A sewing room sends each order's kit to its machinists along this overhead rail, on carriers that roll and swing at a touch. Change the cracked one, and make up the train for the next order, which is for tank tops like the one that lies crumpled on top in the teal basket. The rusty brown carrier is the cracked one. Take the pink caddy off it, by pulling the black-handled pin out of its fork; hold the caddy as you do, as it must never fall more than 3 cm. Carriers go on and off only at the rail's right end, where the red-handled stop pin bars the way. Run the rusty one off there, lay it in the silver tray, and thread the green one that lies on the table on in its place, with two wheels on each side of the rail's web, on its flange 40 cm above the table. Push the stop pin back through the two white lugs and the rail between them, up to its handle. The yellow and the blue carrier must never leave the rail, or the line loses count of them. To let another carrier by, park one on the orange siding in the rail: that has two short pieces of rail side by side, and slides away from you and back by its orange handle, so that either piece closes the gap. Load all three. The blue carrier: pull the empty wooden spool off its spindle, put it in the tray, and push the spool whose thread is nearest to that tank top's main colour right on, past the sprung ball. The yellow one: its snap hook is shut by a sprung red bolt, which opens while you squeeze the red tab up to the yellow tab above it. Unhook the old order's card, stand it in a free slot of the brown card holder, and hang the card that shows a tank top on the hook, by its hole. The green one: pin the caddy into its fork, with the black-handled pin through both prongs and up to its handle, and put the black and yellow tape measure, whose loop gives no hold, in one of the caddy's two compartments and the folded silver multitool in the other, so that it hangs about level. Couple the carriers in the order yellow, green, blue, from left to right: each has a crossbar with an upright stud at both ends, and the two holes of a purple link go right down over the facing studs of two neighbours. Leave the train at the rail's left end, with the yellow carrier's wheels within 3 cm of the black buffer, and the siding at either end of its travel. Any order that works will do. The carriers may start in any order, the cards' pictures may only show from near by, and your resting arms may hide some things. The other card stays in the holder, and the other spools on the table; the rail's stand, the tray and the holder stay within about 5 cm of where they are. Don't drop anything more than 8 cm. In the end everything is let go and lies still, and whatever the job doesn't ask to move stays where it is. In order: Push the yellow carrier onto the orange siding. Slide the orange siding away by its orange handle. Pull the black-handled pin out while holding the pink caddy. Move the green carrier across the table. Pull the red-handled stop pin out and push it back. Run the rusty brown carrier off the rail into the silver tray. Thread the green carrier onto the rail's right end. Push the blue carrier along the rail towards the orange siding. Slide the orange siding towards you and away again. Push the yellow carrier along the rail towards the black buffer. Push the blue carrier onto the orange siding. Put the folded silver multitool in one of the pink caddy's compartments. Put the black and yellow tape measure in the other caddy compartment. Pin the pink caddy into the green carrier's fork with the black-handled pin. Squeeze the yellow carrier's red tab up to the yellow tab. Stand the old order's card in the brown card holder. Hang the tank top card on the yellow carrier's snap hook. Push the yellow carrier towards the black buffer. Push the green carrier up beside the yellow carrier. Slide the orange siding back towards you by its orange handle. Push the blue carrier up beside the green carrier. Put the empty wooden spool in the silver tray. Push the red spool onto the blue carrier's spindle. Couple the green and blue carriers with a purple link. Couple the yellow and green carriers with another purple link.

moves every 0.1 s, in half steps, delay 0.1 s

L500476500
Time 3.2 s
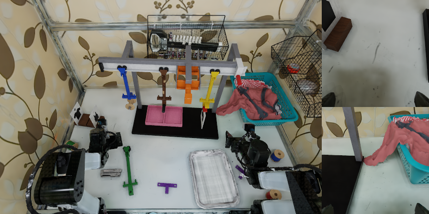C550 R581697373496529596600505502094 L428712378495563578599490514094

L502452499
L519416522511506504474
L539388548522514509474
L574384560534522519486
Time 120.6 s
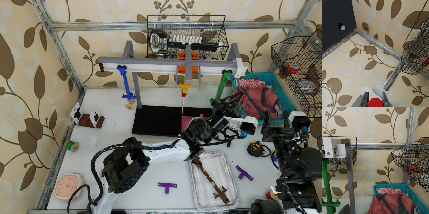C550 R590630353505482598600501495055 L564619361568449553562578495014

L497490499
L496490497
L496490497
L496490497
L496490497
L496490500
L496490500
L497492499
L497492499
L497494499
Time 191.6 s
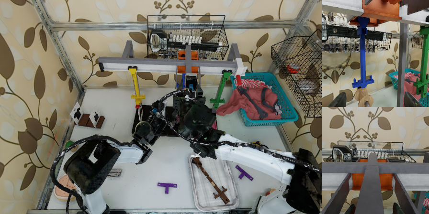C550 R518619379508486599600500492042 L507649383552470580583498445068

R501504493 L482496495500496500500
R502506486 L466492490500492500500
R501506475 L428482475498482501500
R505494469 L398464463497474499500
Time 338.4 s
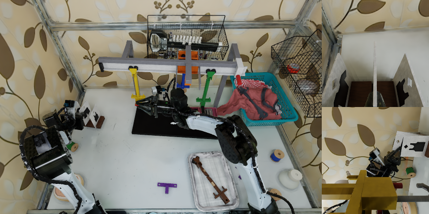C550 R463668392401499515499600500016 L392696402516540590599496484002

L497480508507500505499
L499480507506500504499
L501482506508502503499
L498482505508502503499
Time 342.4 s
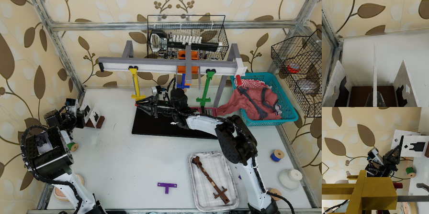C550 R463668392401499515499600500016 L393694404515538591599499484002

L502514499
L502514499
L500512500501500502499
L500510500
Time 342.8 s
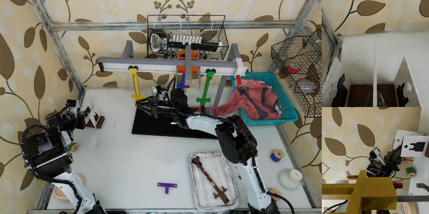C550 R463668392401499515499600500016 L393697404515538591599499484002

L500510500
L500512500501500497499
L497516499
L494518496498498496499
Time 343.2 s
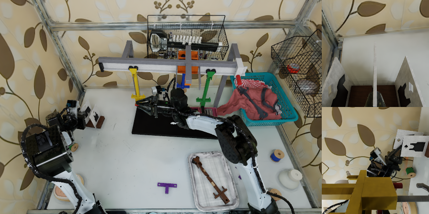C550 R463668392401499515499600500016 L393697404515537592599500484002

L493520495
L495522494496500500499
L499520494
L501520493495502498499
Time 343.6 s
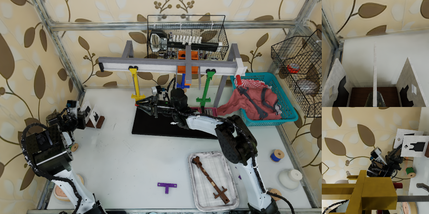C550 R463668392401499515499600500016 L393697405514535592599501484002

L501520493495500498499
L501520493495500498499
L501520493494500496499
L501520493492500497499
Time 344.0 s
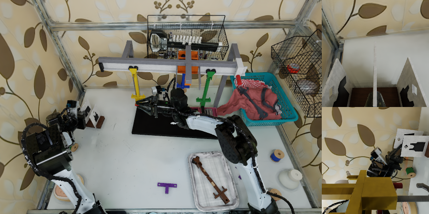C550 R463668392401499515499600500016 L393697405514535593599501484002

L501520493492500497499
L501520493492500497499
L501520493494500496499
L501518493494500496499
L501518493494500496499
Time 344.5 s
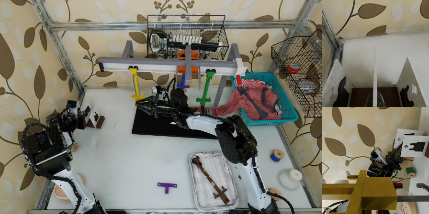C550 R463668392401499515499600500016 L393697405515535593599501484002

L501518493494500496499
L501518493494500496499
L501516493494498496499
L502516495494498496499
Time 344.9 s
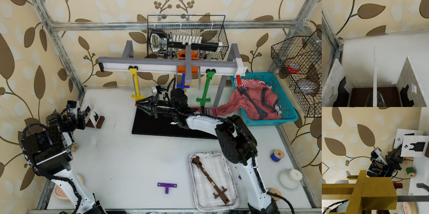C550 R463668392401499515499600500016 L393697405515535593599502483002

L502512495494498496499
L504508494491498495499
L505500496494500496499
L505492497494500496499
L508484498494500496499
L510476497494498496499
L510470497494498496499
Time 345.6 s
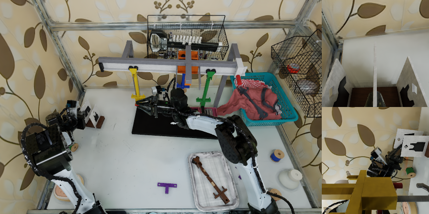C550 R463668392401499515499600500016 L393697405516536592599500483002

L509466496
L505466497
L504468500503500501499
L504468503
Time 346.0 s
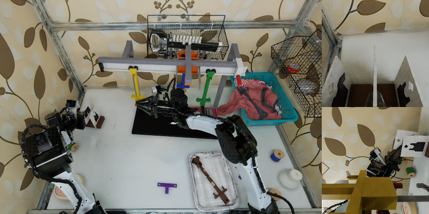C550 R463668392401499515499600500016 L393697404515539591599498484002

L504468503
L504470505
L504470505
L502470504506500504499
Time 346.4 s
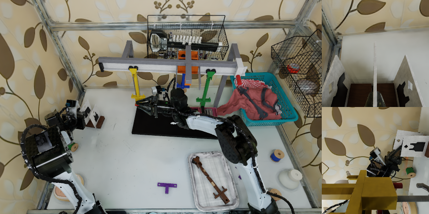C550 R463668392401499515499600500016 L393697403515540591599498484002

L500474504506500504499
L499474507506500504499
L499476507509500505499
L497476508509500505499
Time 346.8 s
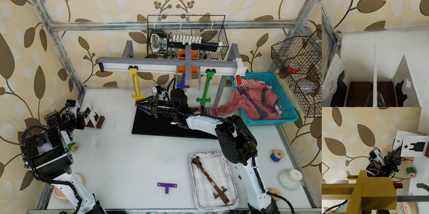C550 R463668392401499515499600500016 L393696403515541590599497485002

L497476508509502505499
L497476508509502505499
L497478508509502505499
L499478507509502505499
L497478508509502505499
L499478507509502505499
L499480507508502503499
L499484507505502502499
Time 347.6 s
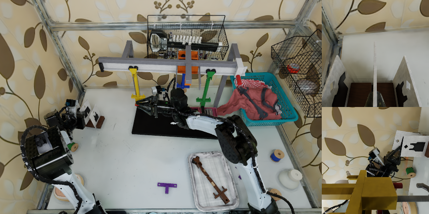C550 R463668392401499515499600500016 L393695403515539591599498485002

L500490504
L502494504
L502494504
L499494503
